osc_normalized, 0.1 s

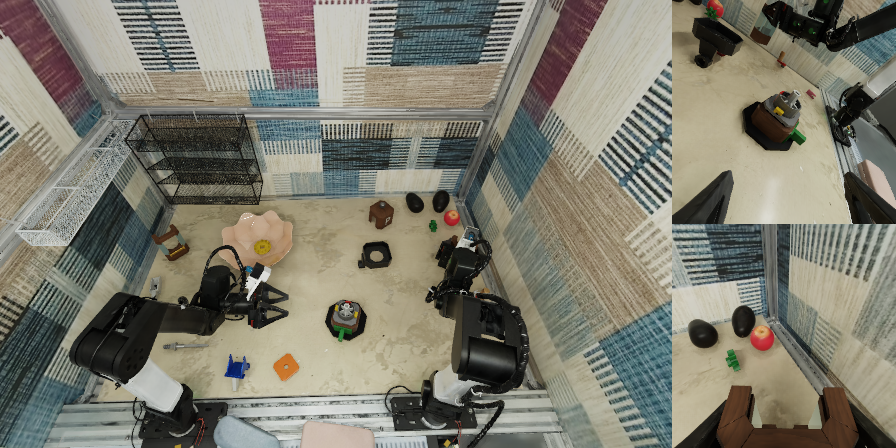R 399 -453 139, 86 -46 -25, -47 -88 1, 76. L 247 69 104, 2 -99 -17, -83 -11 55, 79. Camera -132 -73 893, 64 -1 -77, -3 -100 -1

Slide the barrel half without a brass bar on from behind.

[-0.056, 0.130, 0.049, -0.064, -0.071, 0.138, -0.41, 0.083, -0.012, 0.101, 0.071, -0.176, 0.026, -1.00]
